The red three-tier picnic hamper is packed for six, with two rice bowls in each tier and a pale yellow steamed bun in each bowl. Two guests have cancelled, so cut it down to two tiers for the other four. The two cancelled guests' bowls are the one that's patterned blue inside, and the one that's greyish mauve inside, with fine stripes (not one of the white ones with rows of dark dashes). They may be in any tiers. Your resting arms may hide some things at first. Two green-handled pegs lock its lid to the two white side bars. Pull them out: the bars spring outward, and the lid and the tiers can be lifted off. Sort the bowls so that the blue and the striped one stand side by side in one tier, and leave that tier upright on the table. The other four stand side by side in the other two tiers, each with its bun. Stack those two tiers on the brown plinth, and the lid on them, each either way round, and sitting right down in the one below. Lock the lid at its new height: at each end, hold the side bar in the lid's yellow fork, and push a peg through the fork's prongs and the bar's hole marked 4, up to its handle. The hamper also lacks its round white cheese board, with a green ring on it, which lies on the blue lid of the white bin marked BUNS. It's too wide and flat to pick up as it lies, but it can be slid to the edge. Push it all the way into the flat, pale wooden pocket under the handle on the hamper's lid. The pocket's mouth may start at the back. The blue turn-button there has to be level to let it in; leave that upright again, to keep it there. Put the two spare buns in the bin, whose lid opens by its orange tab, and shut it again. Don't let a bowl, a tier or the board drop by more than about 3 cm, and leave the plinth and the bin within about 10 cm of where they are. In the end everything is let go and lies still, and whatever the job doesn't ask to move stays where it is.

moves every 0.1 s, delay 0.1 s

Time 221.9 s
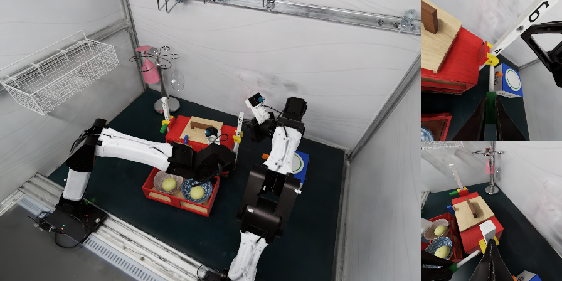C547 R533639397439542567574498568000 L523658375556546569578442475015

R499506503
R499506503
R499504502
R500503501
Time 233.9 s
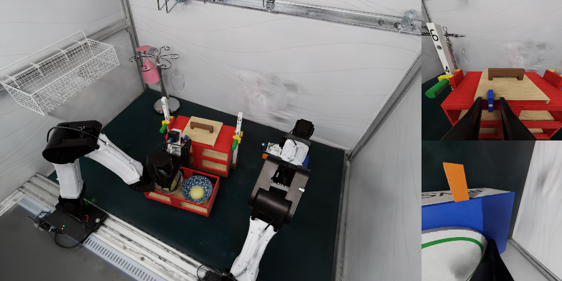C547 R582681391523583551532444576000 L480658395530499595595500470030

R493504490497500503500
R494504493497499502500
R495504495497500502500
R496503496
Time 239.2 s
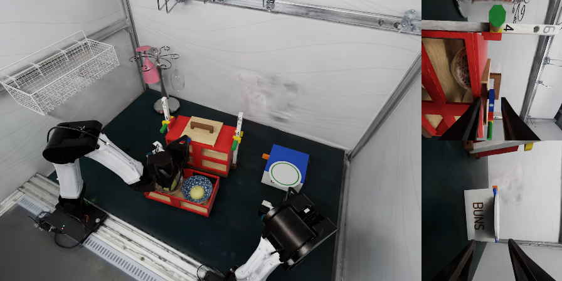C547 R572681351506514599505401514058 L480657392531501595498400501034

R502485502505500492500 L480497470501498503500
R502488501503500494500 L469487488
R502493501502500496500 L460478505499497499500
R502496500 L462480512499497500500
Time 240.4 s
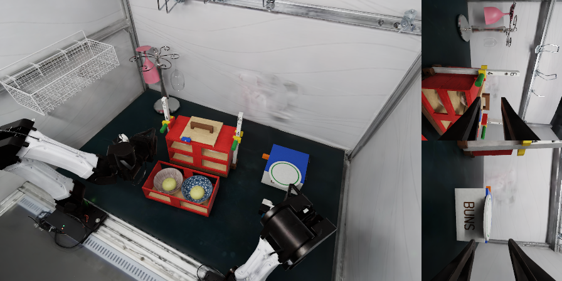C547 R572677351506510599499400510058 L449648396528506596500400506034

R501502500 L482515501496502504500
R501502500 L478515502496501503500
R501502500 L479511501496500501500
R501502500 L483511501497500501500
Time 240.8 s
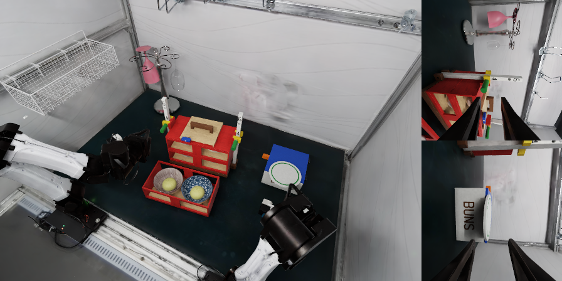C547 R573677351506510599498400510058 L444651396529510595503401510034

L486511500
L487511500
L488509500498500501500
L487508501
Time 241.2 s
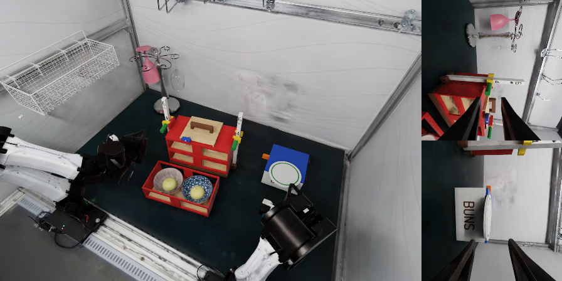C547 R573677351506510599498400510058 L441653396530512595504401511034

L487508501498499500500
L489508500
L493507500
L494506500
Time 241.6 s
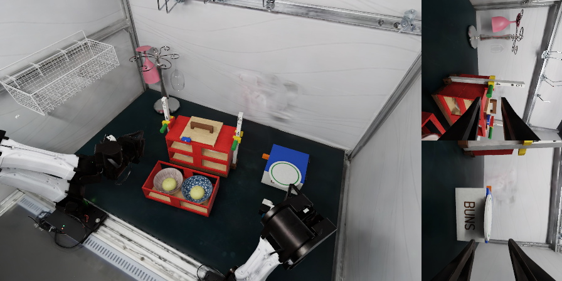C547 R573678351506510599499401510058 L439653397529513595504401512034

L495505500
L495505500
L495504500
L496503500
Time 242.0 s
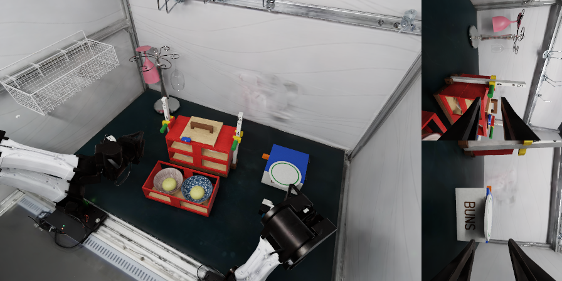C547 R573678351506510599499401510058 L438655396530514595505401513034

L497501500
hold
hold
hold
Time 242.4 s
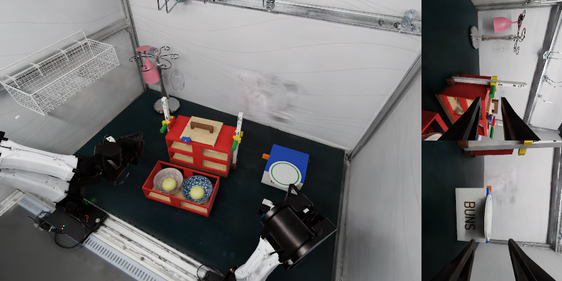C547 R573678351506510599499401510058 L438655396530514595504401513034

hold
R500500506
R500500512
R500500512
R500500511500502501500
R501501509500503502500
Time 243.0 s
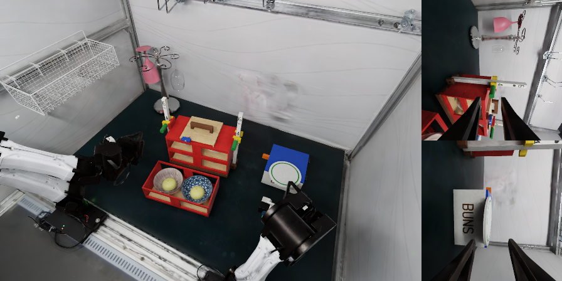C547 R572678354504510599498401510058 L438655396530514595504401513034

R502500510500503502500
R503499510
R503498509
R503500509
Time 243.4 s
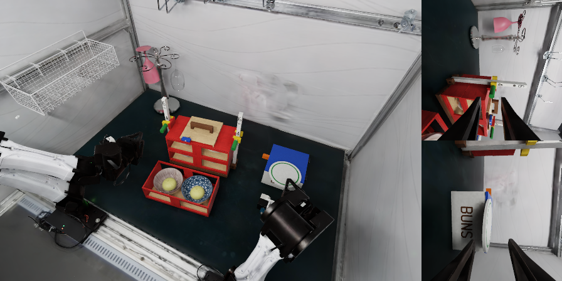C547 R572678357505510599498401510058 L438655396530514595504401513034

R502500508
R502500506
R502500503
hold
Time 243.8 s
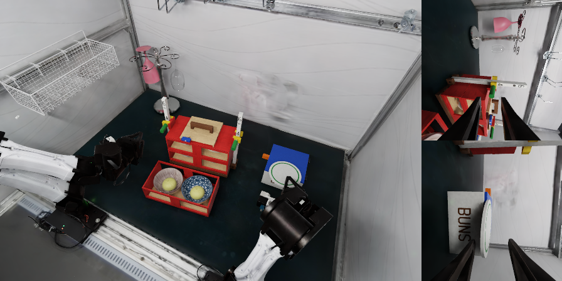C547 R572678359506510599498401510058 L438655396530514595504401513034

hold
hold
hold
hold
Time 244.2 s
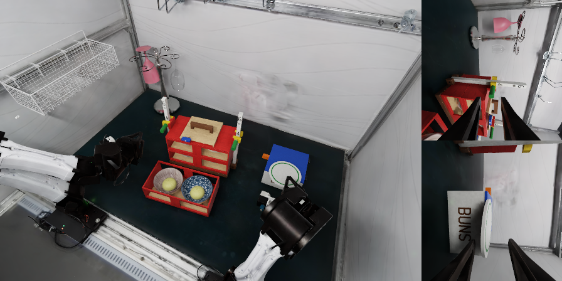C547 R572678359506510599499401510058 L438655396529514595504401513034

hold
hold
hold
R500499500500500500460
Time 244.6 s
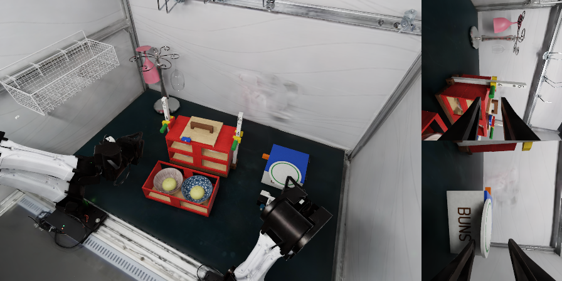C547 R572678359507510599500401510058 L438655396529514595504401513034

R499499500500500500460
R499499500500500500460
R499499500500499499480
R500499500500499499494
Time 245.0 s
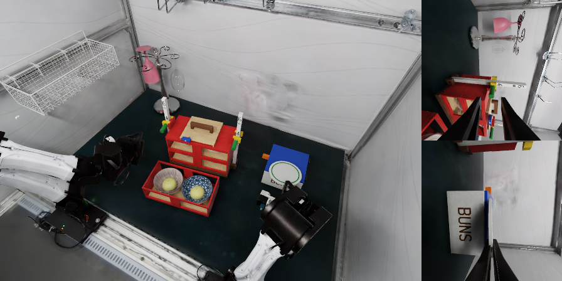C547 R572678360507511599500401511005 L438655396529514595504401513034

hold
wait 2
R500486495
R500473491
R497460489501500499496
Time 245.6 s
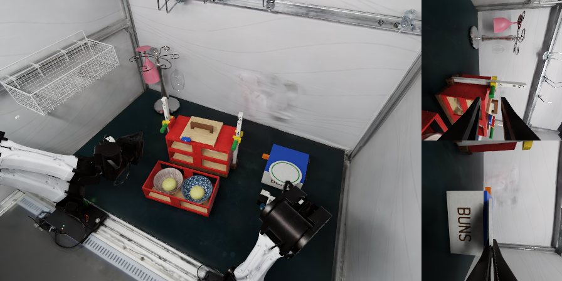C547 R573673359508510599500401510005 L438655396529514595504401513034

R495455487
R479463487500505501496
R464470487500510504496
R456482487499513505496
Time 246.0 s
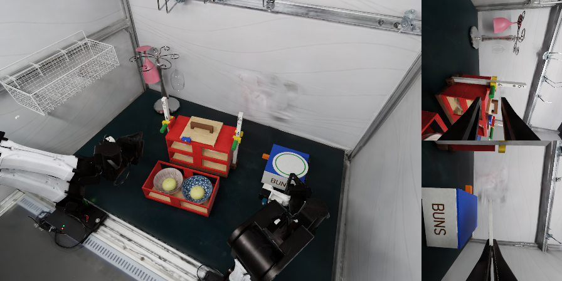C547 R568658355511506599495400507005 L438655396529514595504401513034

R459491488499513506496
R472500488498515506496
R475505488498515507496
R474506488498514506496
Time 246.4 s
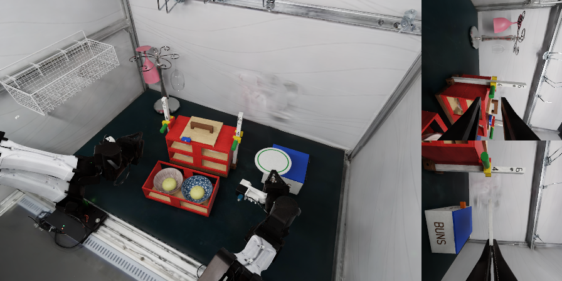C547 R551653353516505599497400505005 L438655396529514595504401513034

R481506489498513505496
R481505489498512504496
R479505489498512504496
R482505490498510503496
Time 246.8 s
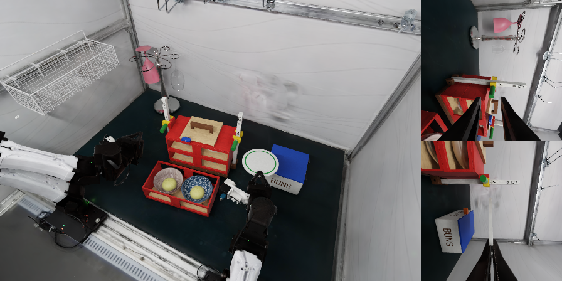C547 R536651351519505598498400506005 L438655396529514595504401513034

R482503490499509502496
R483503490500509502496
R484503492500508502496
R480502493501506502496
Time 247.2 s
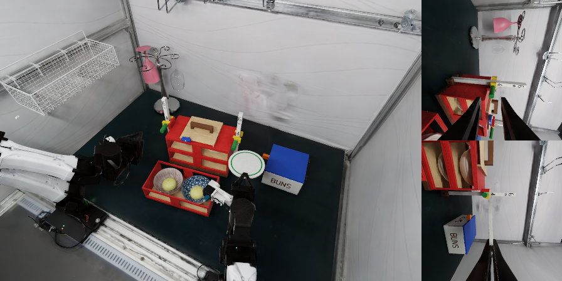C547 R526652350518507598498400507005 L438655396529514595504401513034

R480499493502507502496
R477497494504505502496
R475498496504504502496
R476497497505505502496
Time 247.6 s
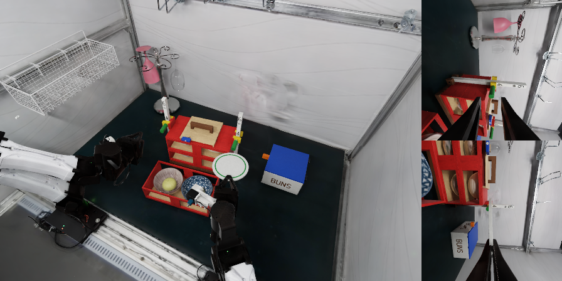C547 R515653348516509598497401510005 L438655396529514595504401513034

R472494499507504504496
R483489499509504505496
R484486500511505507496
R480486501512504508496
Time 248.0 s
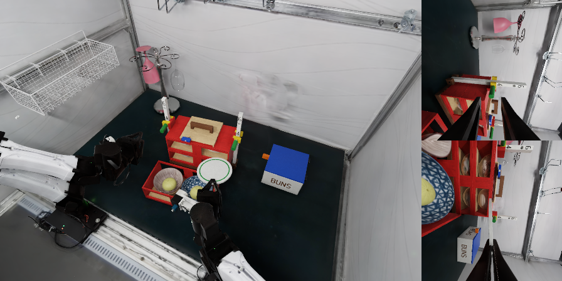C547 R503657349513510599492401512005 L438655396529514595504401513034

R473486502512501508496
R471490504510501508496
R471487505511501510496
R472481505513501511496
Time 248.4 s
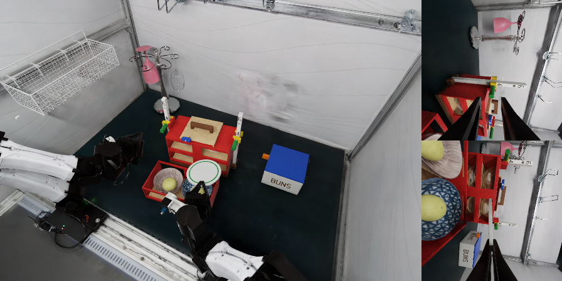C547 R493663349510511599488401512005 L438655396529514595504401513034

R469481508513502512496
R468482509513503512496
R473482509512503512496
R485482512511503511496
